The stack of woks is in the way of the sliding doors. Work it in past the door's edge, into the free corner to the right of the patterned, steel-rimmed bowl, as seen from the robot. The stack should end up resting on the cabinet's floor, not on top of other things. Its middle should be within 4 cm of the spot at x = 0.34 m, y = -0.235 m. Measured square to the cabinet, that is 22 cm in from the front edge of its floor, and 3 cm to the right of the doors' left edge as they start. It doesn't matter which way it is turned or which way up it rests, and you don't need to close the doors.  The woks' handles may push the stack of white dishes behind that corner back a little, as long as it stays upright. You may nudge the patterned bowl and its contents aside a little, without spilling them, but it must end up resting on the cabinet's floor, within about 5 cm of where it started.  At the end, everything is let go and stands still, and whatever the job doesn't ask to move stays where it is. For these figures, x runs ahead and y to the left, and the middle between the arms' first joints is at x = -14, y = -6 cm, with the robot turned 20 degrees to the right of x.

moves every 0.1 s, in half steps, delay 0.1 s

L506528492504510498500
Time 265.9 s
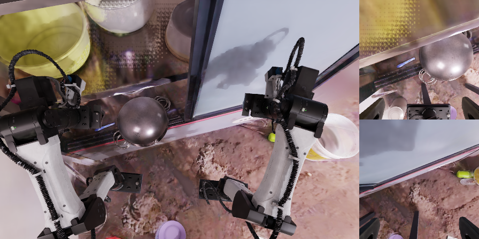C571 R568643314503589546599502489094 L428646308505589545600498494094

L511556485508518496500
L513548485508518496500
L521542489518526497500
L524544497524534495500
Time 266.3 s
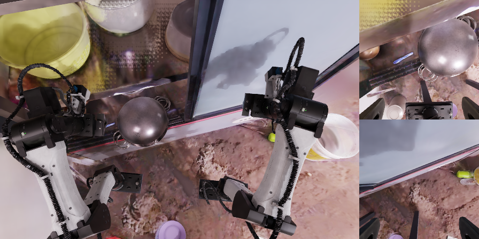C571 R568643314503589546599502489094 L429655304507590543599496490094

L524558493522534493500
L526558498524538493500
L530558502526542494500
L530552504526540494500
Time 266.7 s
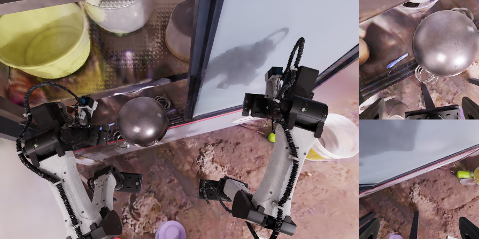C571 R568643314503589546599502489094 L430667301515587547598495479094

L530554504526542494500
L530556506528542494500
L528554506526540494500
L528556508528542494500
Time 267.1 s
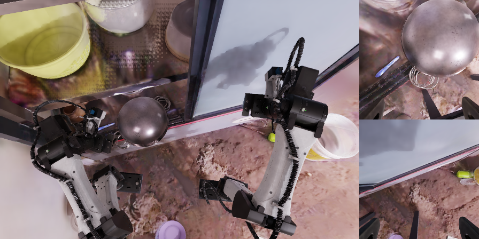C571 R568643314503589546599502489094 L433679300525584549593493465094

L527556512530542494500
L527552510528538494500
L525546511528536494500
L521534513526532496500
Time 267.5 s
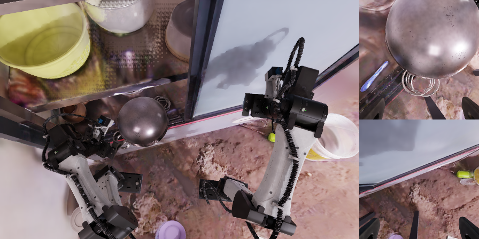C571 R568643314503589546599502489094 L435691299534580550587494450094

L519530513524528493500
L519524511520524493500
L516512509516518493500
L516506509516516493500
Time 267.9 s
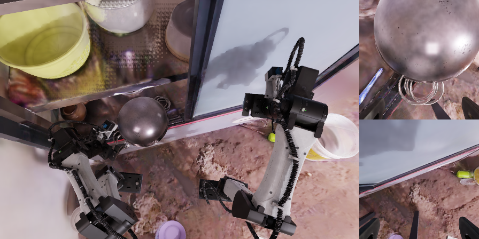C571 R568643314503589546599502489094 L436698300540576551580498440094

L516504507515512491500
L520508505511512489500
L520510503511512489500
L520508505511510489500
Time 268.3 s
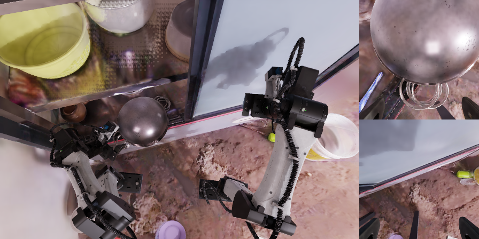C571 R568643314503589546599502489094 L436700301542575552577501436094

L520508503511510489500
L518502503509508488500
L516496503507506488500
L516492501507504488500
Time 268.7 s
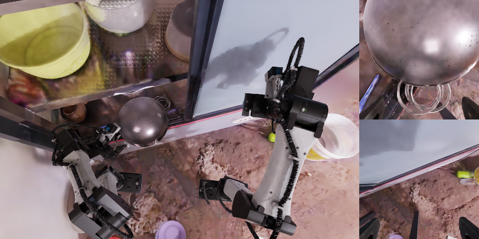C571 R568643314503589546599502489094 L436703302544574551575502434094

L518490501507504488500
L518490499505502488500
L518490499505502488500
L518490499505502488500
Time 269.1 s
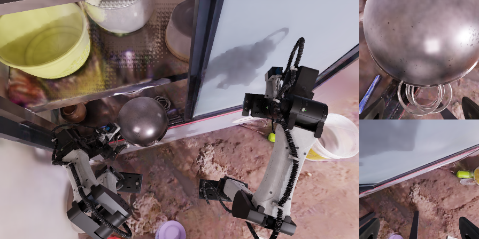C571 R568643314503589546599502489094 L436703302544574551575502433094

L518490499505502488500
L518490499505502488500
L520490499505502488500
L520492497505502488500
L518492497503502488500
L516492497503502490500
L514492497503502490500
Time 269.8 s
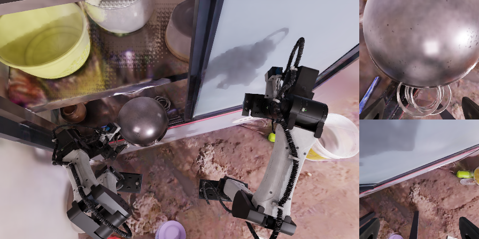C571 R568643314503589546599502489094 L437703302545573552574501433094

L514492497503502490500
L514492497503502490500
L514492497503502490500
L514494497501502490500
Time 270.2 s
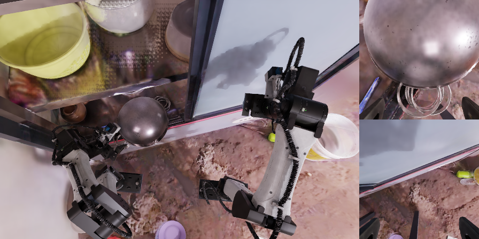C571 R568643314503589546599502489094 L437703302545572552574502433094

L514494497501502490500
L514494497501502490500
L514494497500502492500
L514494497500502492500
L512504501517506487500
L510514505531510484500
L504530504533504478500
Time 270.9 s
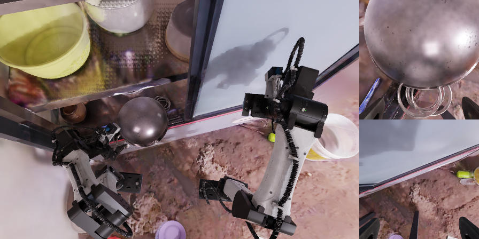C571 R568643314503589546599502489094 L436704302546570554574503433094

L500538508531500476500
L503534510525500481500
L509530513521502489500
L509520515516500495500
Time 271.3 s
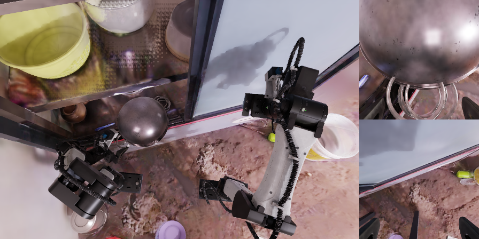C571 R568643314503589546599502489094 L437713301553560559576497435094

L505514516508494492500
L511502525507494490500
L520492533507494488500
L534478540513496483500
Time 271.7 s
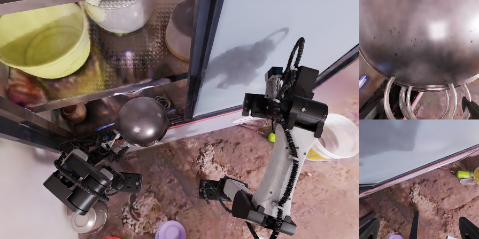C571 R568643314503589546599502489094 L437716303552559562576501435094

L537464544521496479500
L533464546519496477500
L529464550517494477500
L527464556517496481500
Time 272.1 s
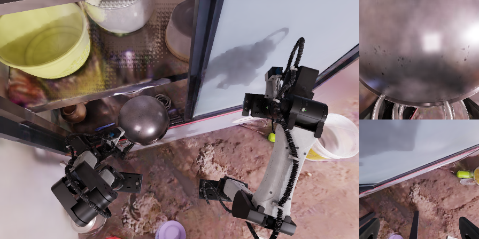C571 R568643314503589546599502489094 L443716307554555563575501434094

L529464560519498487500
L530464562517498491500
L530466562516498495500
L530464566518498497500
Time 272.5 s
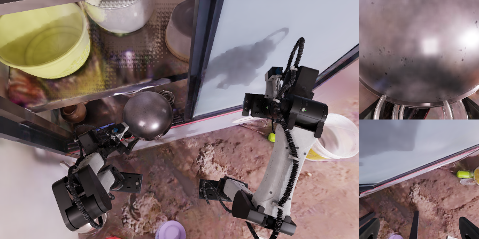C571 R568643314503589546599502489094 L448715313557551565575500434094

L530460570520496497500
L530462572520494495500
L530464574520492493500
L530466572521492491500
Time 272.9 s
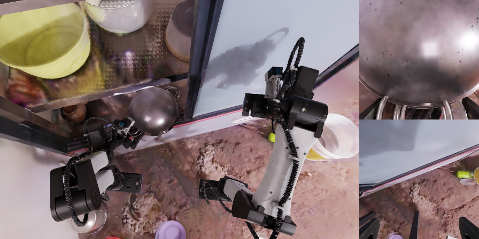C571 R568643314503589546599502489094 L454714319558549564574500433094

L532468570521492491500
L519468581522482495500
L505470592522472499500
L509470591520476497500
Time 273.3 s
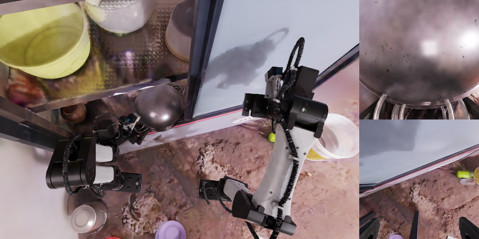C571 R568643314503589546599502489094 L460716324559548565575498433094

L513468593520482495500
L518462595522486495500
L527460594522490495500
L539458586522498495500
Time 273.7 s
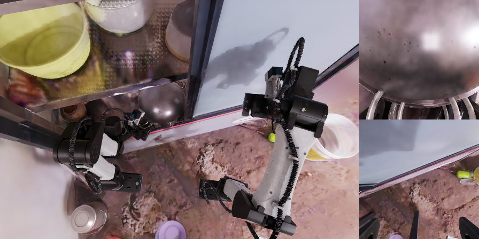C571 R568643314503589546599502489094 L464719330559548565576495435094

L551460579520504493500
L556462573518510493500
L558466568517516491500
L562466564515520491500
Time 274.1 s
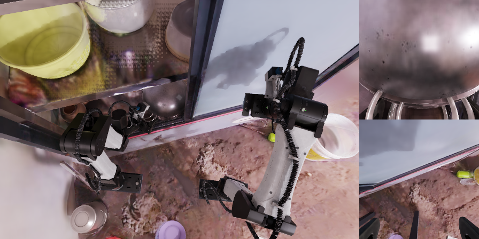C571 R568643314503589546599502489094 L469718338559546566576496435094

L565468560512524493500
L565470556510524493500
L565474554510524495500
L565476552510524495500
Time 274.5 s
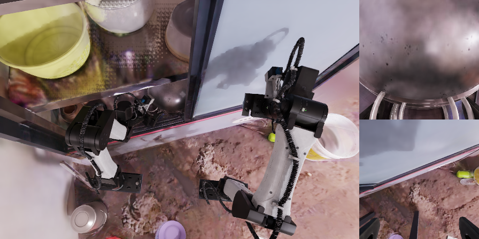C571 R568643314503589546599502489094 L475717347563545563572496431094

L565478550510524495500
L565476554512524495500
L565472556514522495500
L554476539514520497500
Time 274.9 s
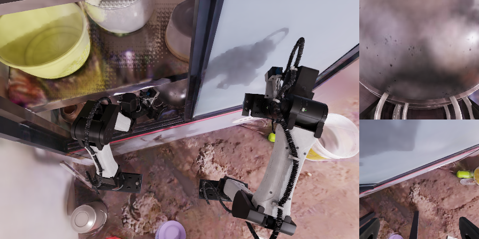C571 R568643314503589546599502489094 L481717354568544559567496426095

L543480521512518499500
L511486487508514500500
L490490465504514502500
L482490457502514502500
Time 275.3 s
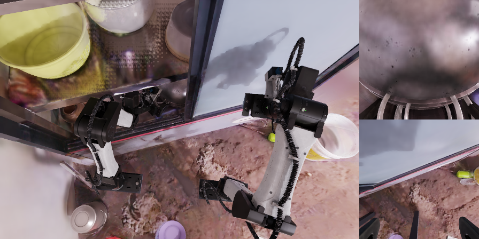C571 R568643314503589546599502489094 L483717357569544557565497424095

L472480456502510500500
L468470472506504498500
L469468476506502498500
L475472479506502498500
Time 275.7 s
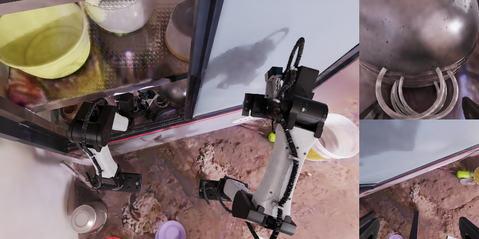C571 R568643314503589546599502489094 L478716350570545555563496423095

L481476481506502498500
L485480483
L487480485
L489478489
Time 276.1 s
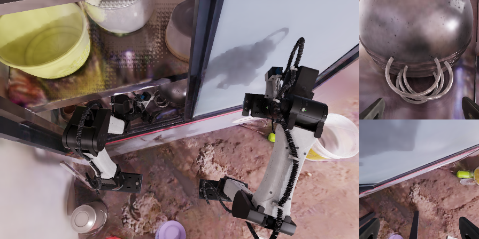C571 R568643314503589546599502489094 L474715348570544557564497423095

L489478489506502498500
L489480487
L493484490
L496484494
